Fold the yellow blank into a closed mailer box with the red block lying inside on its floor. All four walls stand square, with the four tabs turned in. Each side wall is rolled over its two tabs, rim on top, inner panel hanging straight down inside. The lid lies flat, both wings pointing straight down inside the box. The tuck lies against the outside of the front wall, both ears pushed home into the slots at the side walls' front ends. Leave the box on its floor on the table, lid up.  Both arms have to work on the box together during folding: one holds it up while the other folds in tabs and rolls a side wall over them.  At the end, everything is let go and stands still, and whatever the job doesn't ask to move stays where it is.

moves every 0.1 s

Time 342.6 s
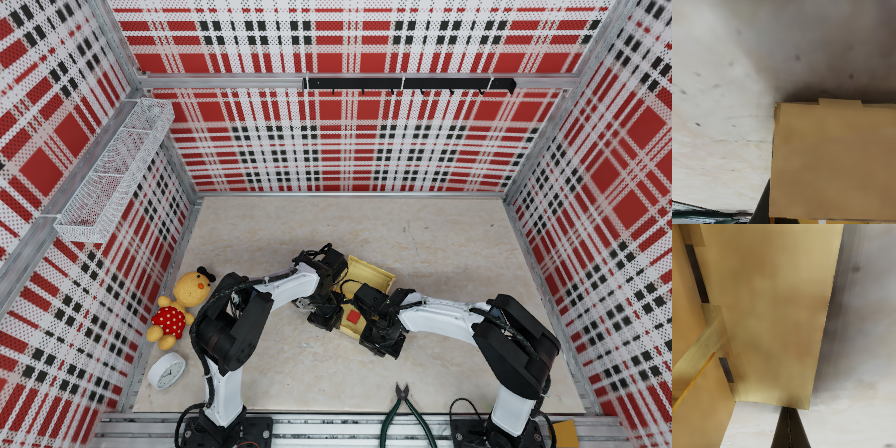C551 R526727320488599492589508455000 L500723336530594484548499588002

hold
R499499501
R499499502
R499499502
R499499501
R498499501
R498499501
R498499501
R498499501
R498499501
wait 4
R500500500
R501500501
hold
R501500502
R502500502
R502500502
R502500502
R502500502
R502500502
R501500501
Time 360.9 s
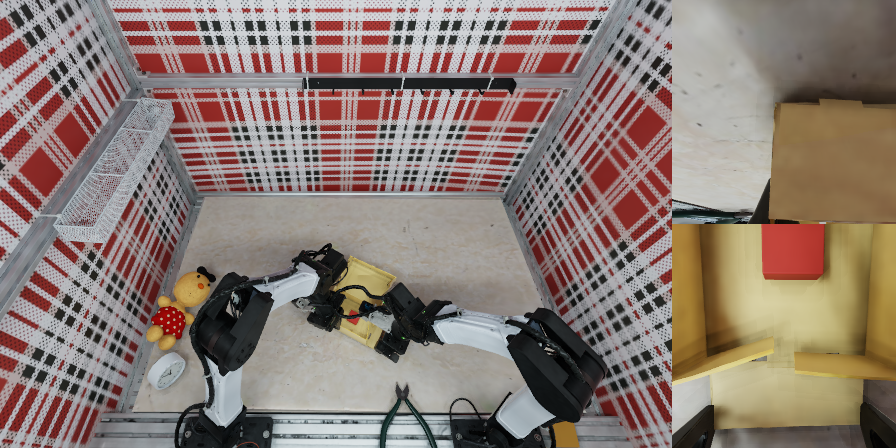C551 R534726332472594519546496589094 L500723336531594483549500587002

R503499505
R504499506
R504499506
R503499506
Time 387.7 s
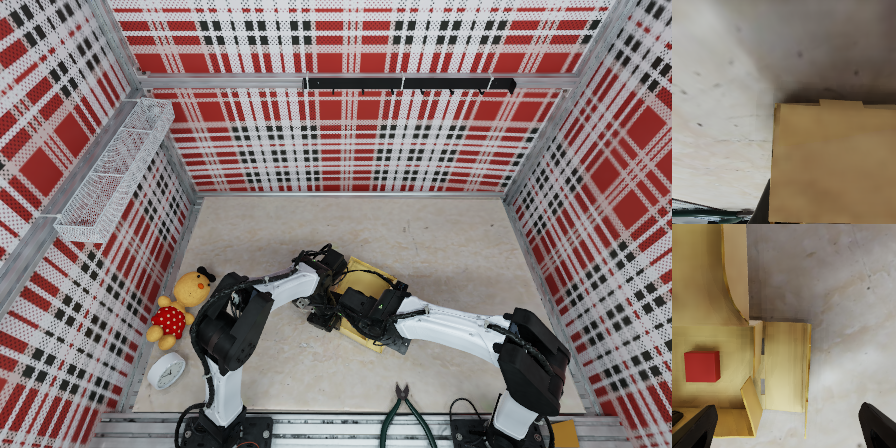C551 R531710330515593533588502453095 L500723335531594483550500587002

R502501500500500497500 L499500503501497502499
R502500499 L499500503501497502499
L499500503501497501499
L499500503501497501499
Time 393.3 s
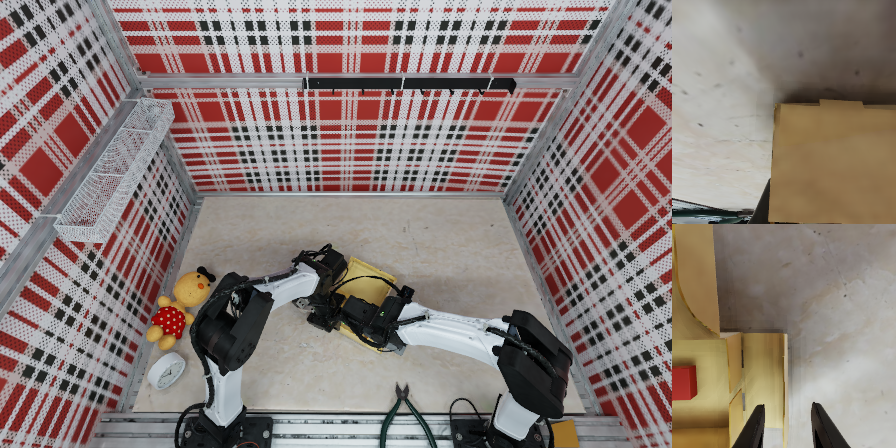C551 R535712329521591536587500450032 L500723335531594482550500586003

L499500503501497501513
L500500504501497501510
L509492512504497497500
L513489515506497495500
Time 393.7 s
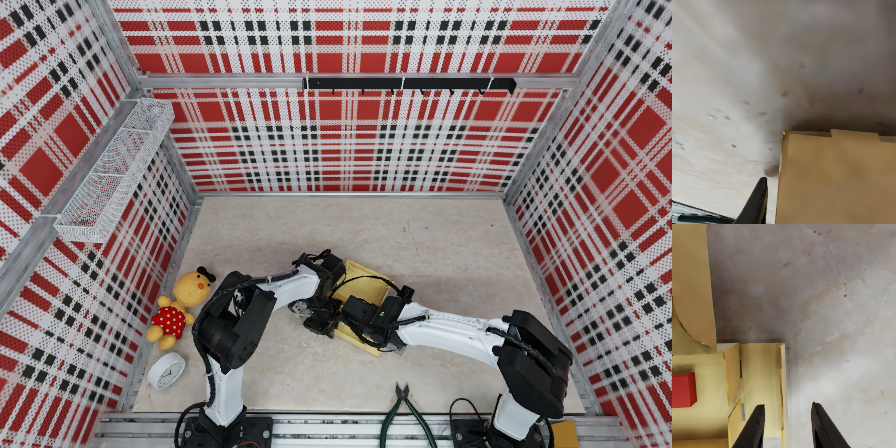C551 R535712329521591536587500450032 L497725332525594478550507586014

L512489515506497495500
R500510502499499500500 L512490514505497495500
R501519505499499499500 L509492511504498496500
R500518505 L507493507503499497500
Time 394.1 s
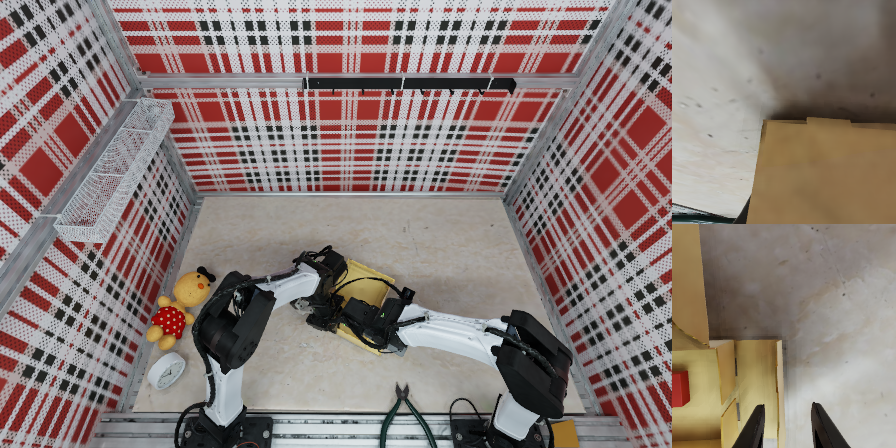C551 R536714329522591536587499450032 L499724335528594482548503588014

R497521507499498499500 L499495506502500498500
R497523508498498498500 L494496506
R498525507498498497500 L491496507
R499522506498498497500 L490496506
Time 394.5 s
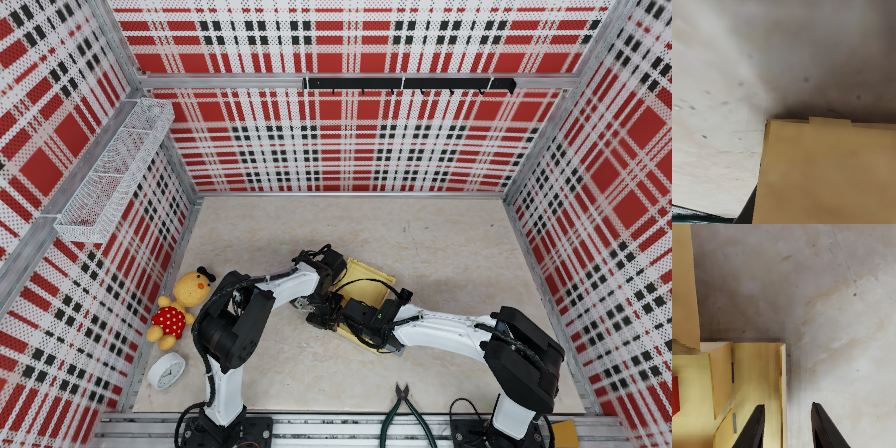C551 R536718330522591536587498451032 L498724336528594483547502588014

R498516505 L490496506501502499500
R498511505 L490496505501503499500
R499510504 L489496504501503499500
R500510503 L488496504500503499500
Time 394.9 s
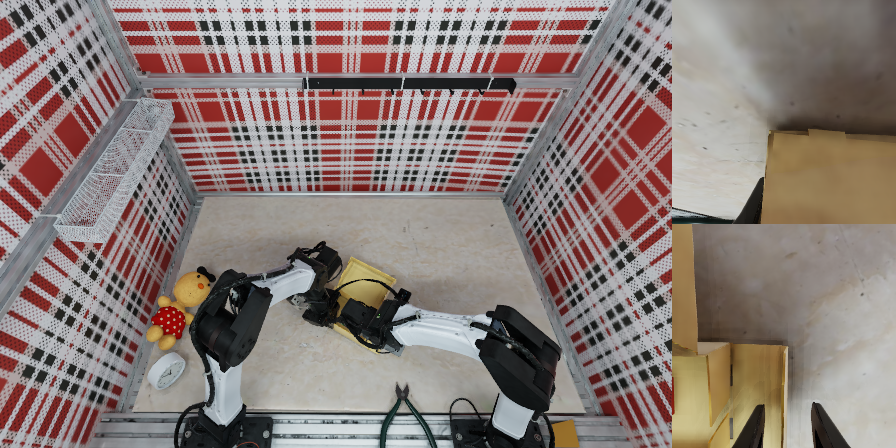C551 R535719330522591536587498451032 L496724339529594484548500588014

R500509503 L488496503500503500500
R500510503 L491496501
R500508502 L494497498
R499504501 L495497497499502500486
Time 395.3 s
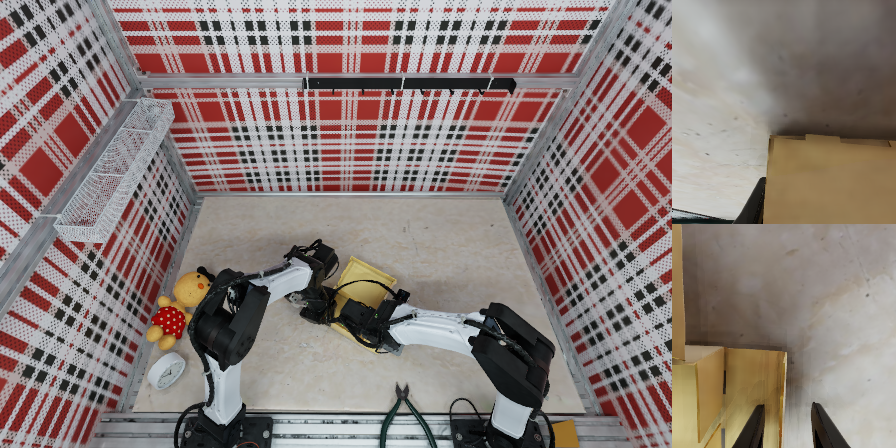C551 R536722331523591535587496452032 L495724340529594485549499587009

L495497497499502500486
L495497498
L495498498
L496498498
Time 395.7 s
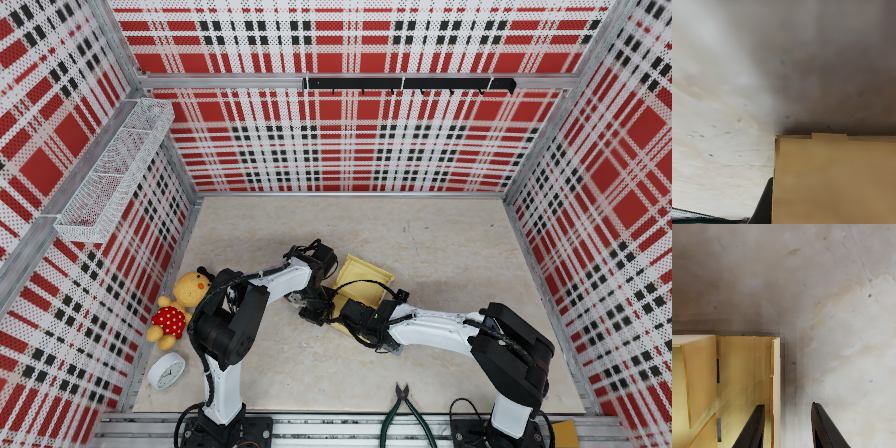C551 R536722331523591535588496452032 L494723340529594484549500587002

L497498498
R500500500500500501468 L499498498
R500500500500500501468
R500500500500500500488
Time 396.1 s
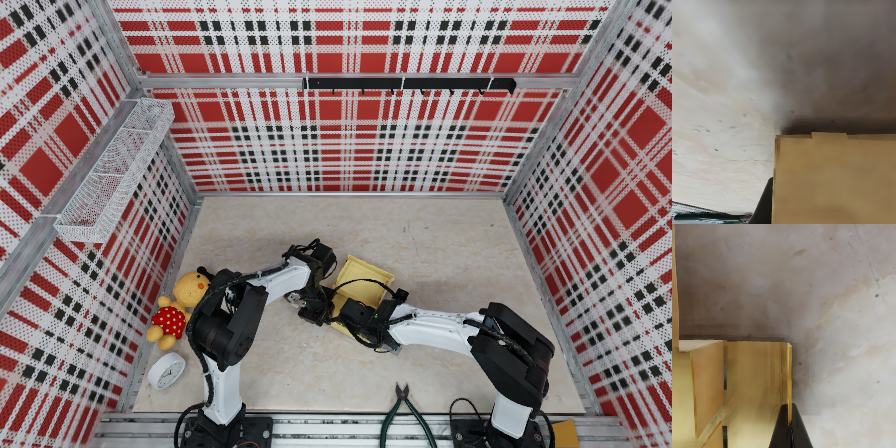C551 R535722332522591536588498452001 L494723339530594483550500587002

R503500498
R503500498
R503500498
R503500498
R503500498
R503500498
R503500498
R503500498
R503500498
R503500498
R503500498
R503500498
R503500498
R503500498
R503500498
R502500498
R502500498
R502500499
R502500499
R502500499
R502500499
R502500499
R502500499
R502500499
R502500499
hold
R502500499
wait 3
R501495500500500501499
R500490501501500502499
R498486502502500503499
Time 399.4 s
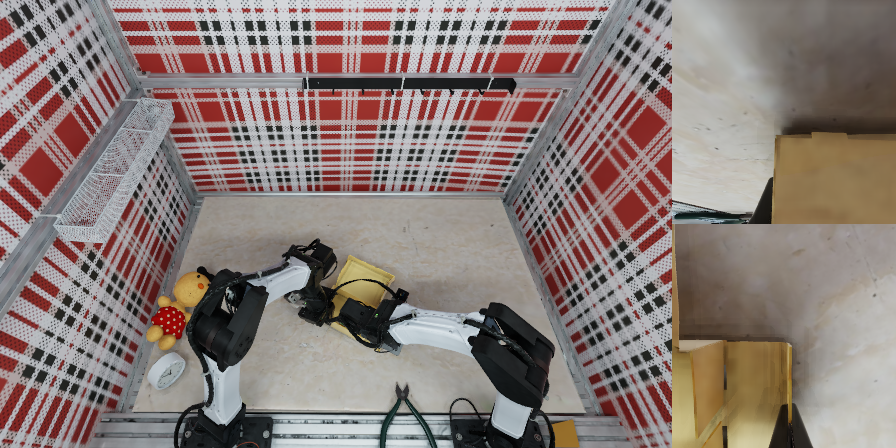C551 R535721331522591536588498452001 L494723339530594483550500587002

R497481503502500504499
R495480504503500505499
R492480505503500506499
R490481507503500507499
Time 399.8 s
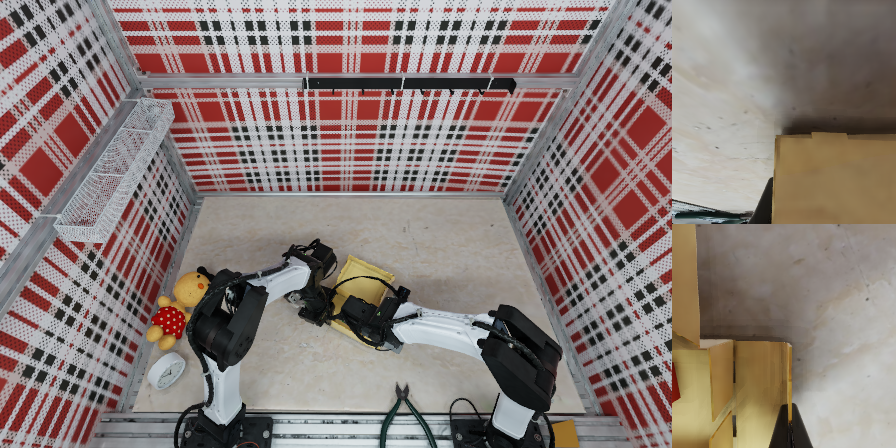C551 R534718332521591537588500452002 L494722339530594482550500587002

R487480508504500507499 L499501501
R484480510504500508499 L499502501
R481480511505500509499 L499502501
R478481513506500511499 L499502501
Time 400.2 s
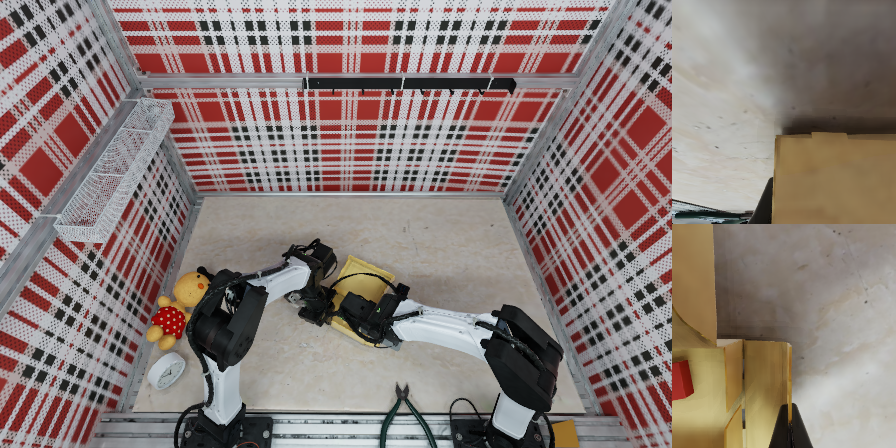C551 R533715332520591537588500452002 L494722339530594483550500587002

R475482514506500512499 L499502501
R472484516507500513499 L499502501
R469484518507500514499 L499502501
R471487516507500513499
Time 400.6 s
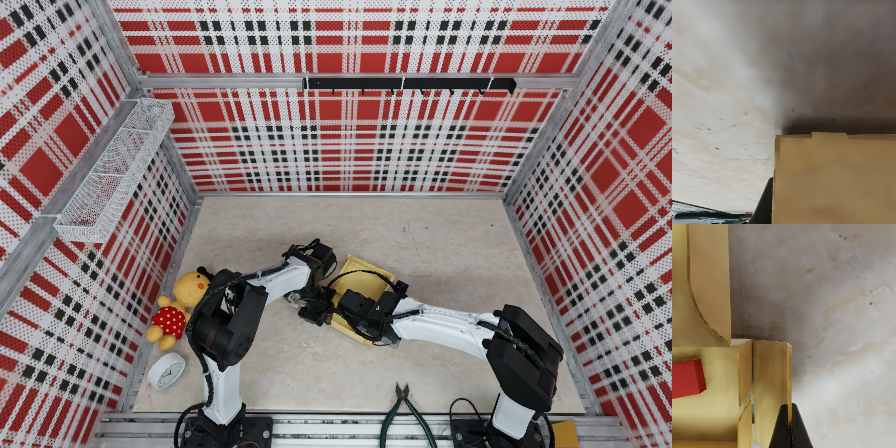C551 R532713333519591538588502452001 L494722339530594483550500587002

R473489515507500512499
R475491514506500512499
R475491514506500512499
R475491514506500512514
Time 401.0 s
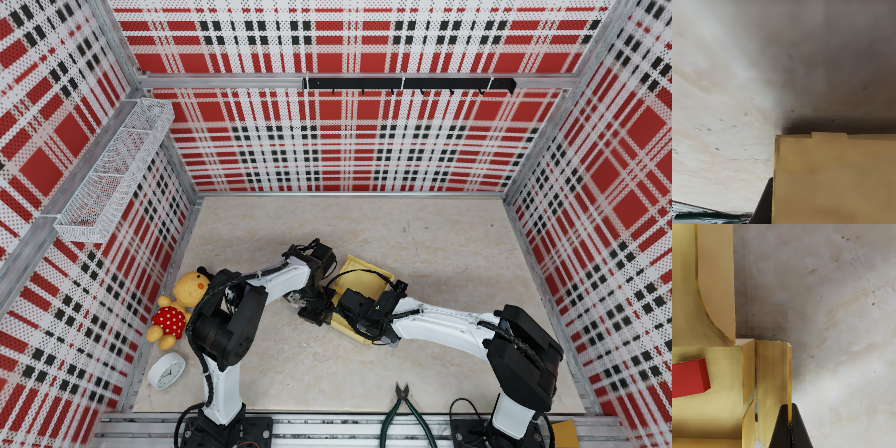C551 R531713334518591538588503452003 L494722339529594483550500587002

R475491514506500512511
R476491513506500511507
R478493513506501511500 L506499495497499496499
R480495511505502510500 L506499495497499496499
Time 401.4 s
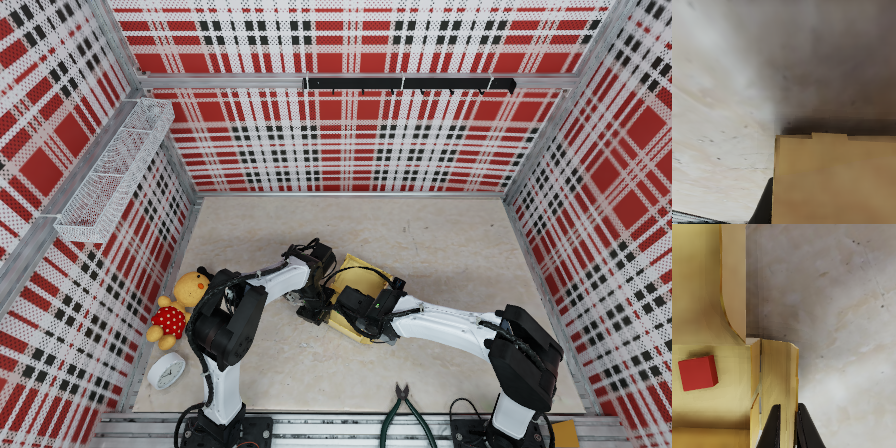C551 R529711335515591540588505453012 L492723340527595485551499586002

R483497509505502509500 L506499495497499497499
R487489507504502508500 L506499495497499497499
R492481504503501506500 L505499496497499497499
R497473502502501504500 L505499496497499497499
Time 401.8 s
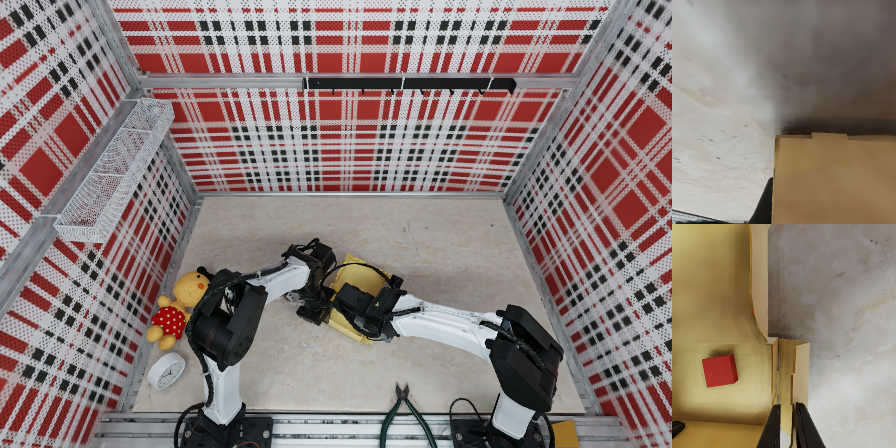C551 R526709337511590542588511453012 L493723340527595485550499586002

R501467500502501503500 L505499496498499498499
R514472491501501501538 L503500497
R528482483499501499538 L502500498
R536490478498501497520
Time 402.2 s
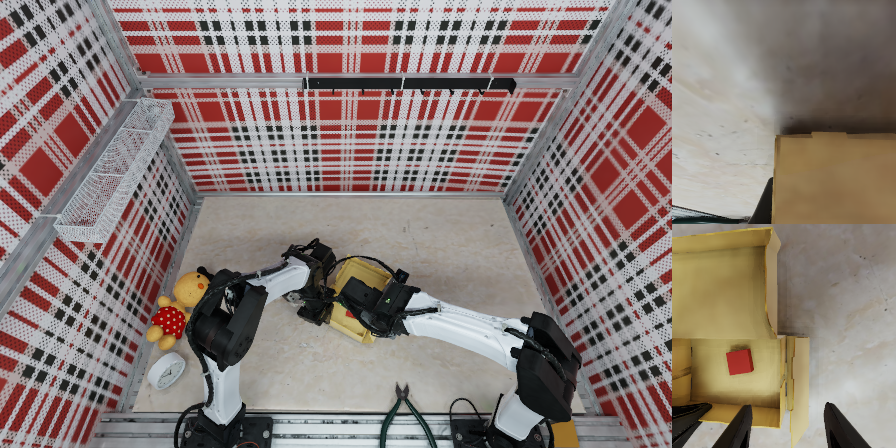C551 R528701335508590544587515454049 L493723340529595484549500587002

R537498477497501495500
R532500481497501495500
R522503487498501496500
R514503492499501497500
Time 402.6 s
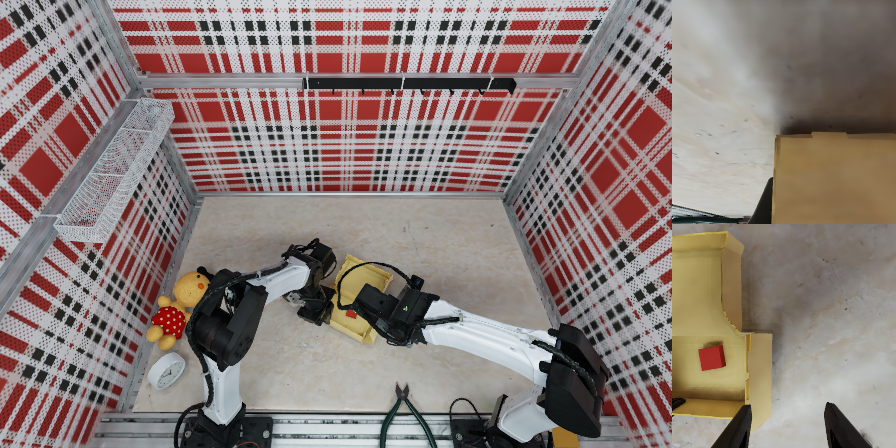C551 R536699330510590542588512453050 L493723340529594484549500587002

R509503495
R508509496
R507513497
R506515497
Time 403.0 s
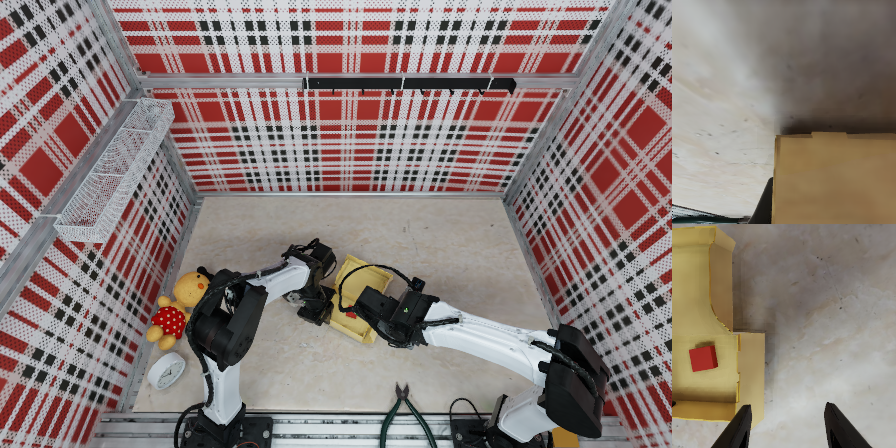C551 R537701330511590541588510453050 L493723340529594484549500587002

R504514499
R503514499
R503515499
R502515500
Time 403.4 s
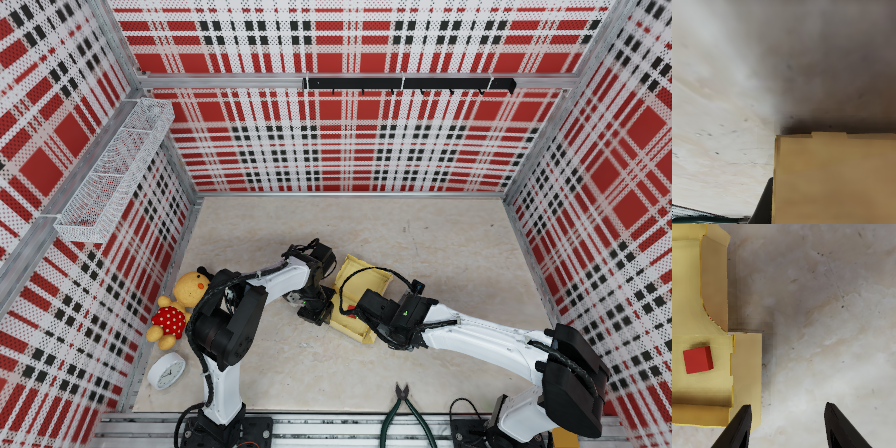C551 R537704330511590542588511453050 L493723340529594484549500587002

R502515500
R503513499
R504511499
R504509498
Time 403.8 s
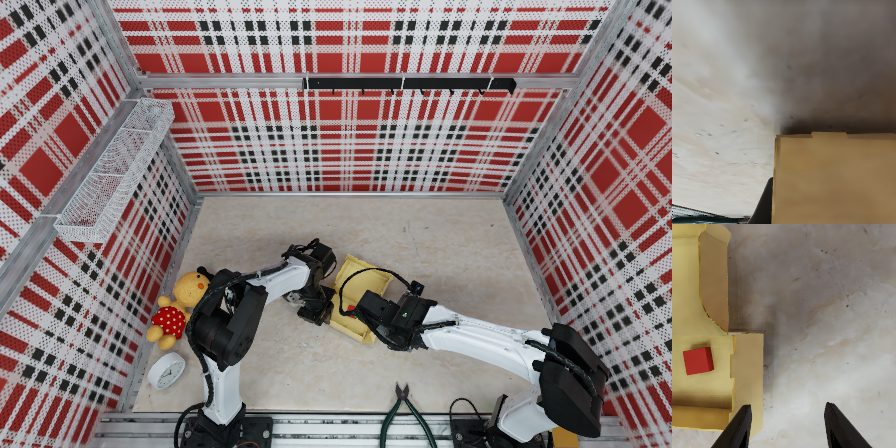C551 R536705330510590542588512453050 L493723340529594484549500587002

R505509498
R505509498
R505509498
R504508498
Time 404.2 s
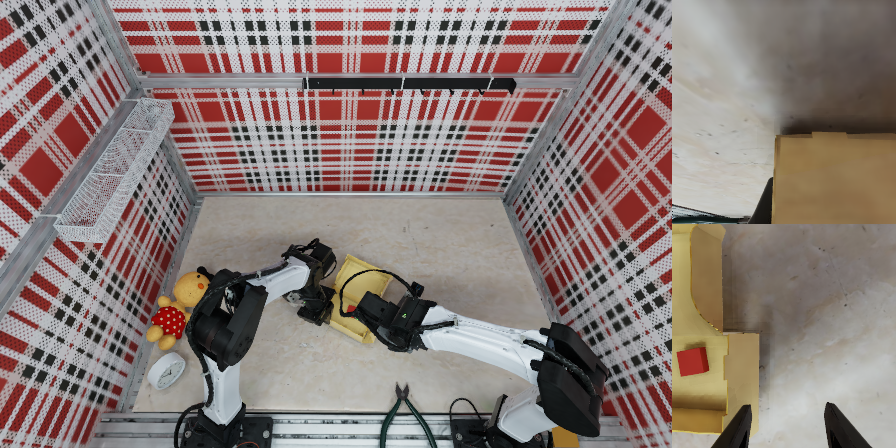C551 R537706329511590542588511453050 L493723340529594484549500587002

R503504500
R501501500
hold
hold
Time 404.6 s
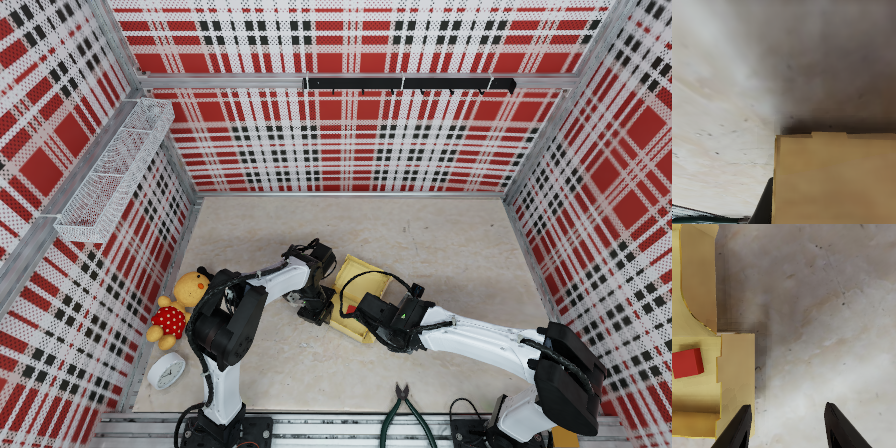C551 R537707329512590541587510452050 L493723340529594484549500587002

R504514498503500504500
R507528496505501509500
R507527495506500510500
R494515502507500512500
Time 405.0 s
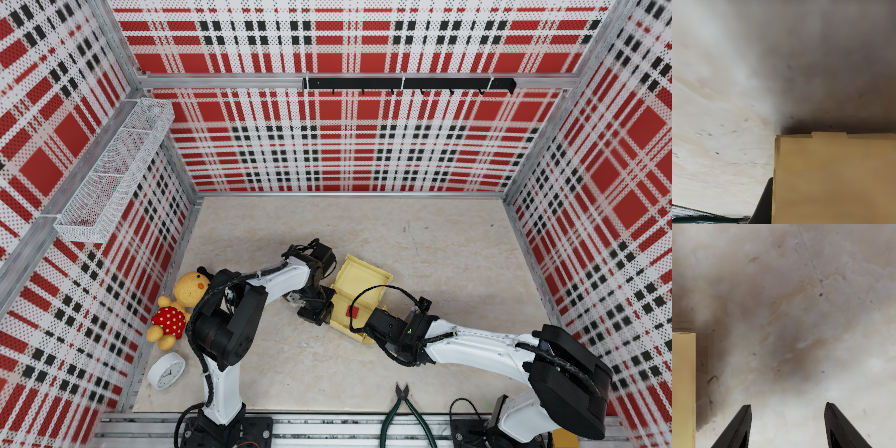C551 R544718325512590541587510452050 L493723340529594484549500587002

R482506510508500514500
R481507511507500513500
R486512508506500511500
R486508507504500508500
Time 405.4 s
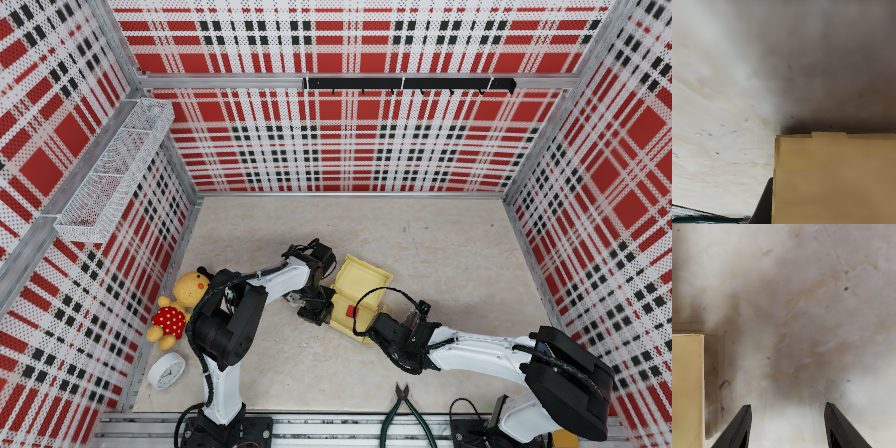C551 R541722327504588546586521453050 L493723340529594484549500587002

R484503508502500506500
R482498509502499504500
R481495509501499504500
R480492510501499504500
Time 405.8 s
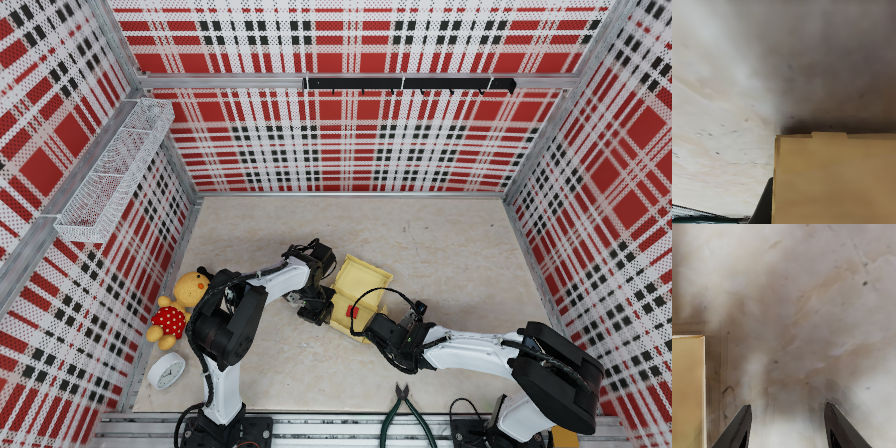C551 R539724329504588547585522453050 L493723340529594484549500587002

R481490510501500504500
R483491508501499503500
R485491507
R486493506
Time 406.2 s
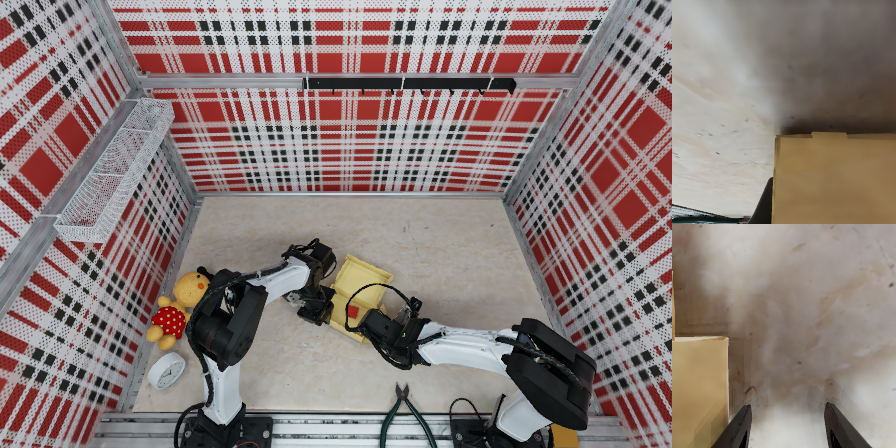C551 R535722331503588548585523453050 L493723340529594484549500587002

R486493506
R486493506
R487494506
R487493506
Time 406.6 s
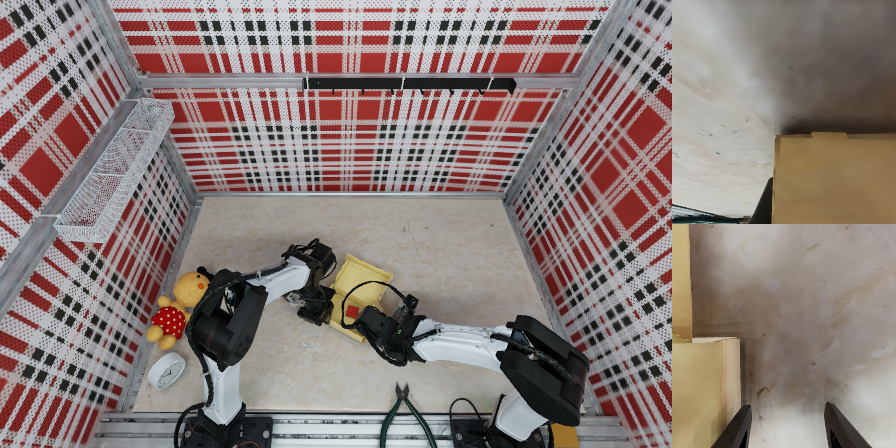C551 R533722332503588548585523453050 L493723340529594484549500587002

R486494506
R488494504
R490494503
R493494502
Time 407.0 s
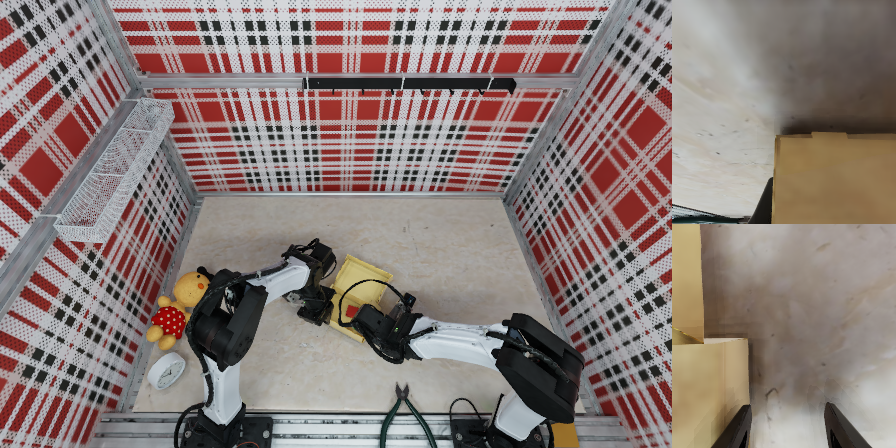C551 R532722333503588548585523453050 L493723340529594484549500587002

R493494502
R492494502
R492494502
R493495501
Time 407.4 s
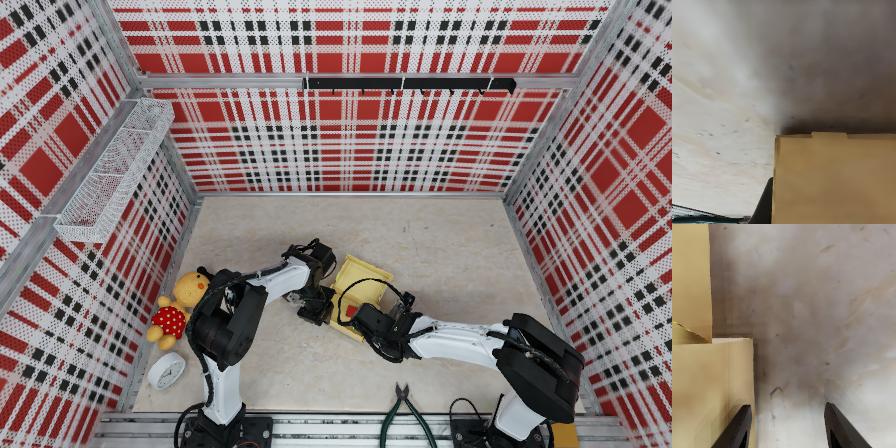C551 R531721333502588548585524453050 L493723340529594484549500587002

R495498500
R498500499
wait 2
R498500500
R497499501
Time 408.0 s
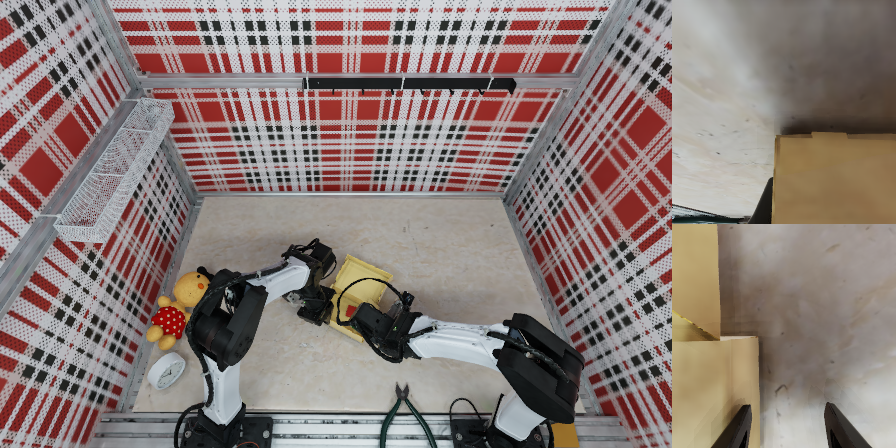C551 R530720334501588548585525453050 L493723340529594484549500587002

R496499501
R496499502
R497500501
hold
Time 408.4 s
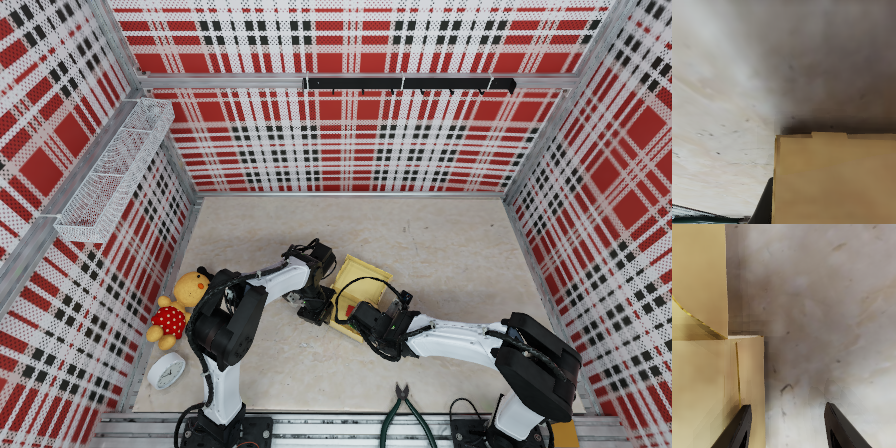C551 R529720334501588548585525453050 L493723340529594484549500587002

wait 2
R504498498
R508495495
R509487496499500498500
R510480496498500496500
R510474497497499494500
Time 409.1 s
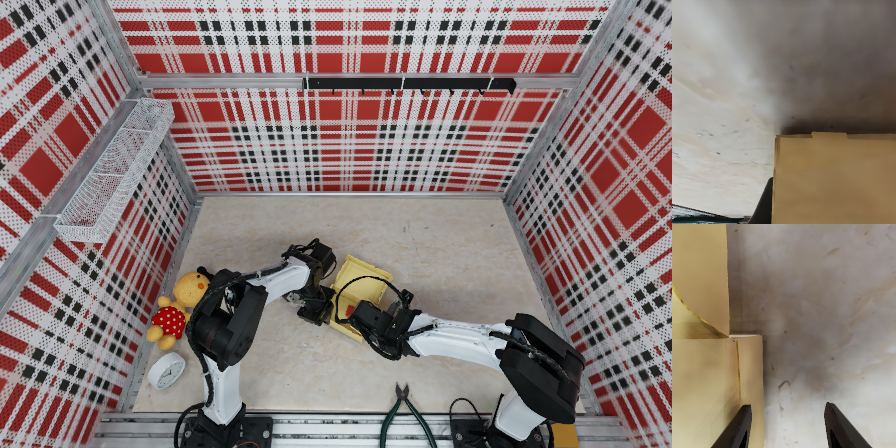C551 R530718333503588547585522453050 L493723340529594484549500587002

R509470498496499493500
R504467501495499490500
R498466503493499487500
R497478503493499487500
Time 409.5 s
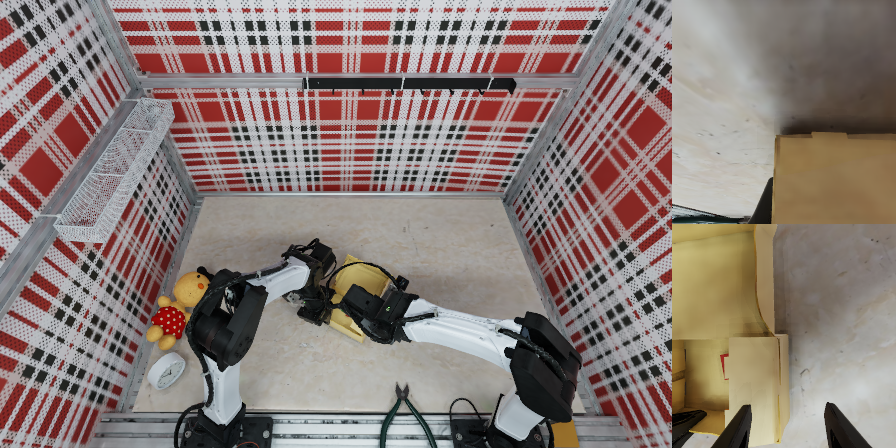C551 R525705337505589545586519453050 L493723340529594484549500587002

R504496500493499486500
R512508495493499486500
R510507496494499489500
R504503499496499492500
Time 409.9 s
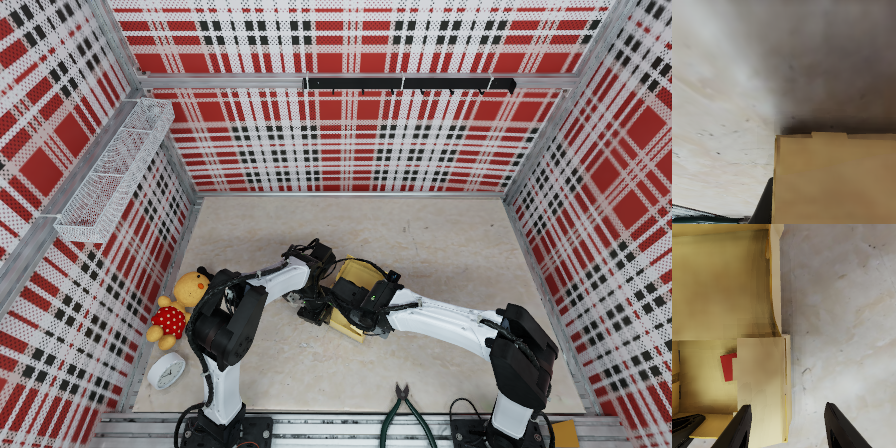C551 R524706337513591540587509452050 L493723340529594484549500587002

R501500501497499493500
R502501500498499494500
R505502499498499495500
R508502497498499495500
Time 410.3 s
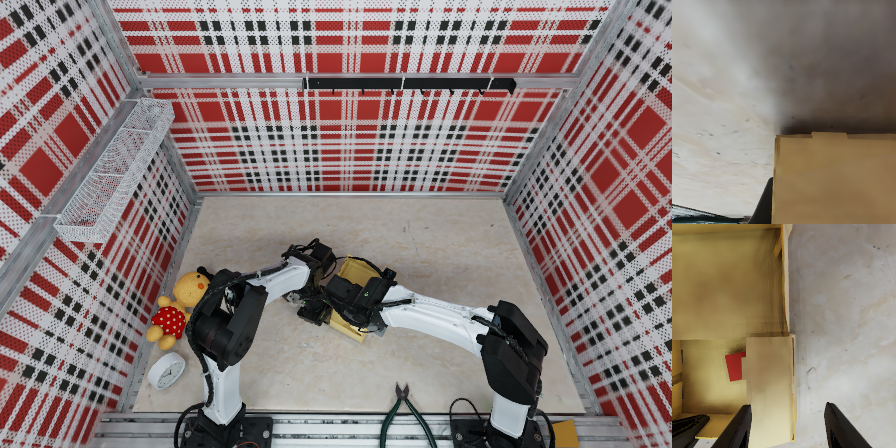C551 R523706338514591539587507452050 L493723340529594484549500587002

R508501498499499496500
R507501498499499496500
R506501499499499496500
R506501499499499496500
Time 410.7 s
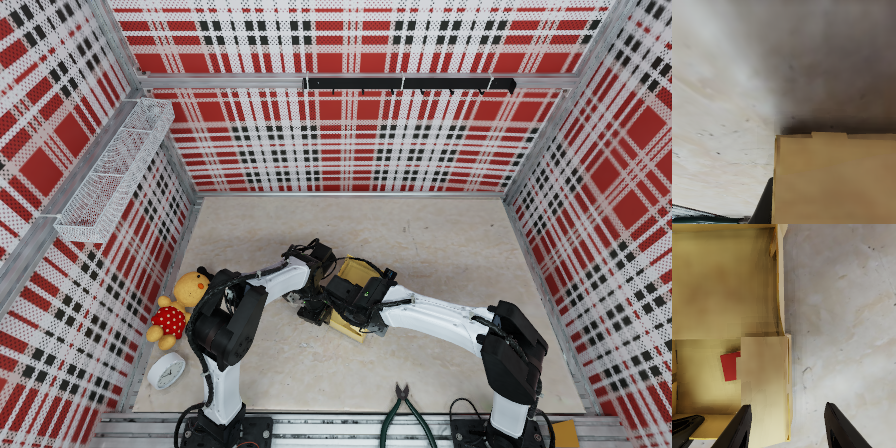C551 R523706337516591538588505452050 L493723340529594484549500587002

R504501500
R503500501
R502499501
R501499502
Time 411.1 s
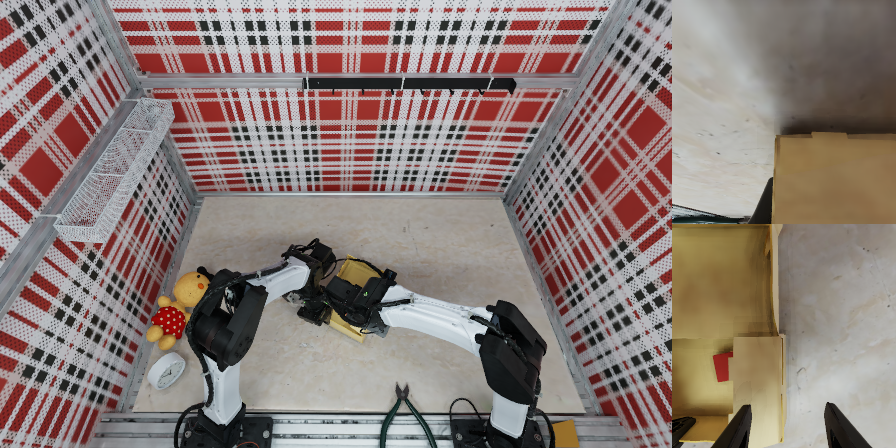C551 R524706337517591537588503453050 L493723340529594484549500587002

hold
hold
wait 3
R499505500
R498510500500501501500
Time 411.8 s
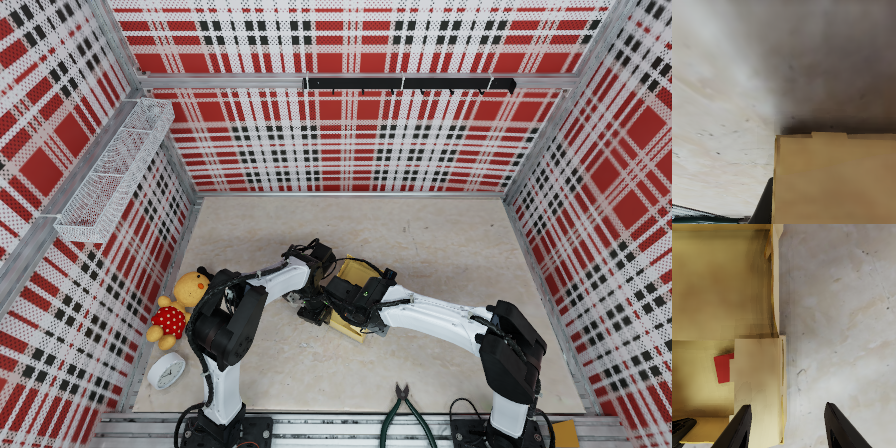C551 R524706337518591538588503453050 L493723340529594484549500587002

R498514500
R498517501
R499518500
R499518499
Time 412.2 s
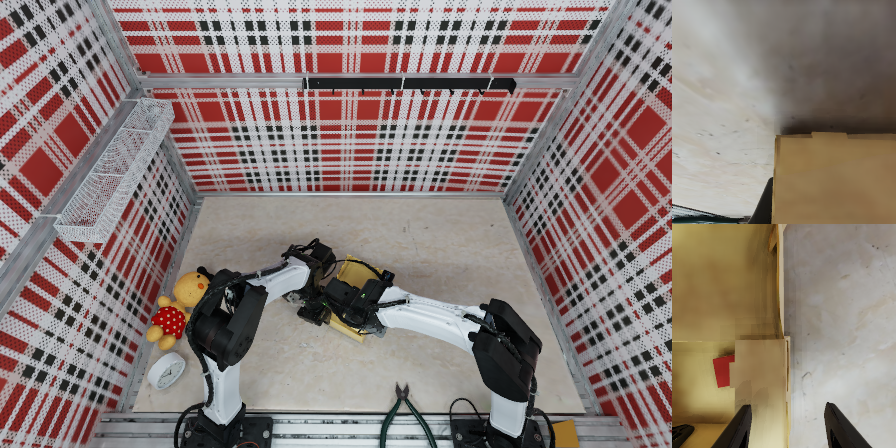C551 R523709338517591538588503453050 L493723340529594484549500587002

R498518500500502499500
R498518500
R499518500499502498500
R498516499499502499500
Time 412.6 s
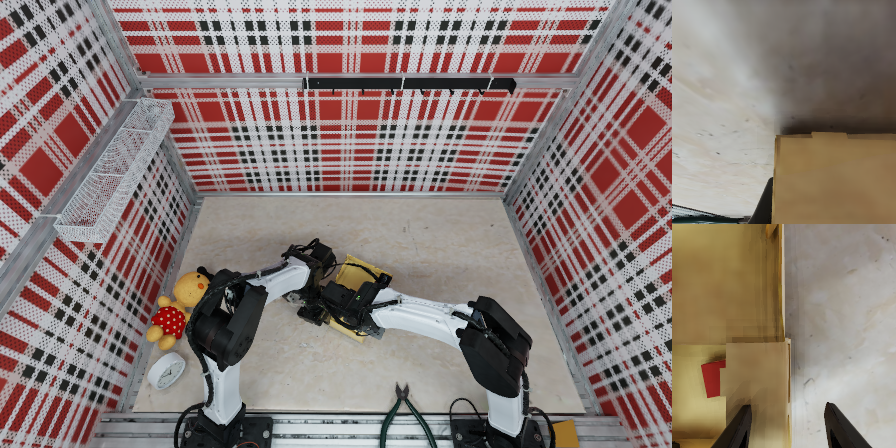C551 R523714338520591537588500453050 L493723340529594484549500587002

R500515498499502499500
R500515498499501499500
R502514497499501499500
R505515495499501498500
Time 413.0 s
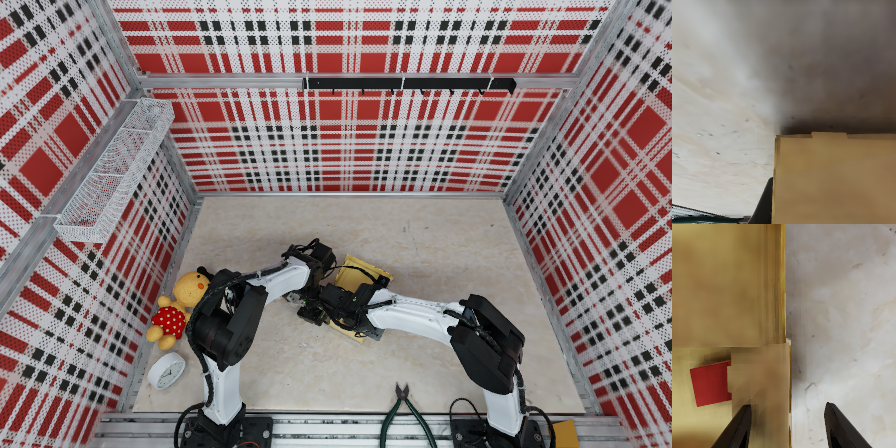C551 R523717339522591536588498453050 L493723340529594484549500587002

R508515494498501498500
R510515493498502497500
R509512493498501497500
R509511493498501497500
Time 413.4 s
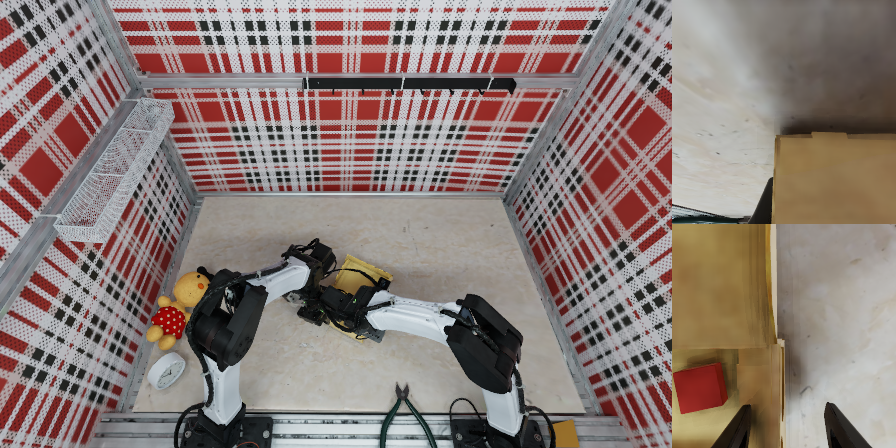C551 R524719338523591535588496453050 L493723340529594484549500587002

R511511492498501497500
R511510492498501497500
R510509493499501498500
R508507494
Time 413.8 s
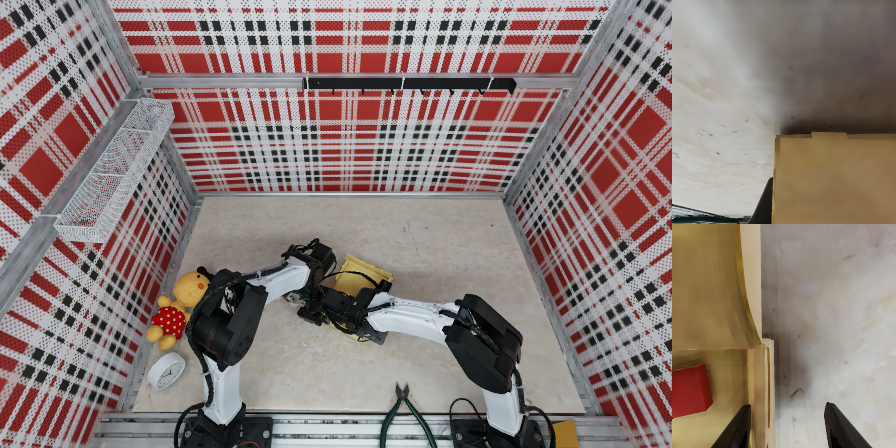C551 R526721337525591534588493453050 L493723340529594484549500587002

R508506494
R506504495
R504502496
R503501497
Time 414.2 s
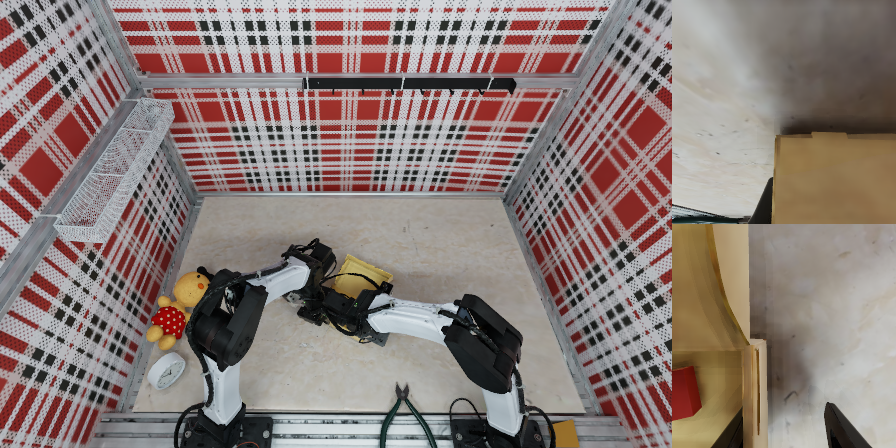C551 R527722336526591534588492453050 L493723340529594484549500587002

R503501497
R503501497
R503500497
R501498498
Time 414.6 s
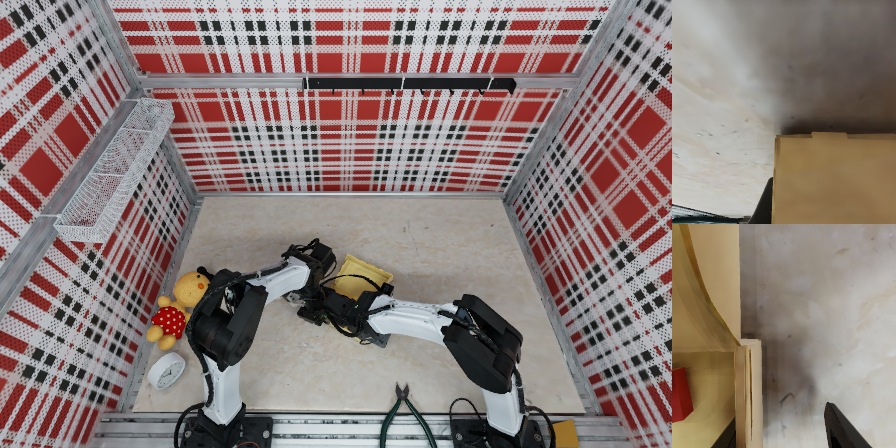C551 R528723336526590533588492453050 L493723340529594484549500587002

R500497498
R500496499
R500496499
R500497500
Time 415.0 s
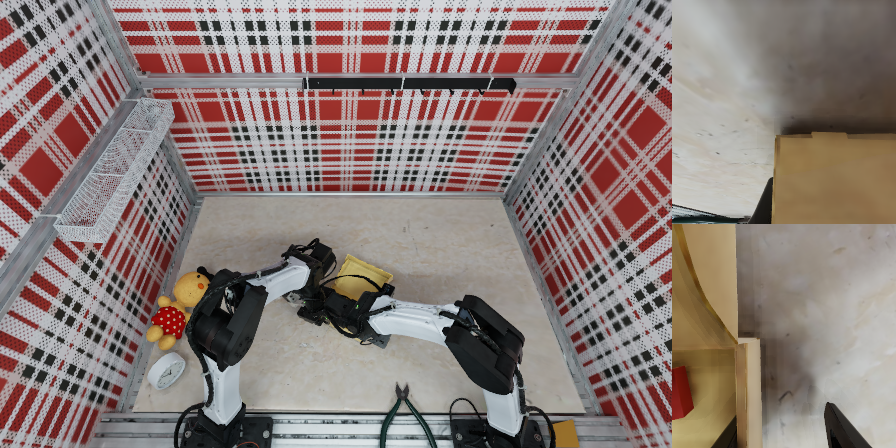C551 R528722335526591534587493452050 L493723340529594484549500587002

hold
hold
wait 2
R501500499498500498500
R501499499497500496500
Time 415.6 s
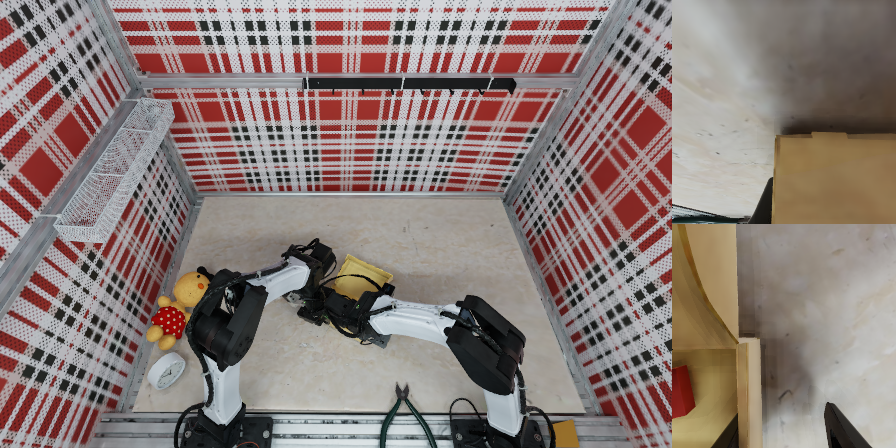C551 R528722335526590534587493452050 L493723340529594484549500587002

R501499500496500495500
R500499500496500494500
R501504500496500494500
R502508499497500495500
